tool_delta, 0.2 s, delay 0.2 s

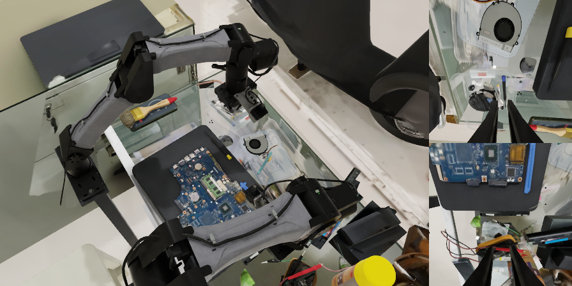R 140 740 202, -7 99 8, 79 1 61, 28. L 61 789 601, 2 100 -3, -78 0 -63, 17. Camera 872, 0 85 52, 100 0 0

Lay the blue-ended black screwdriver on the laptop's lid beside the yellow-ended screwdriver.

R500500500500500500499 L498502552489497497499
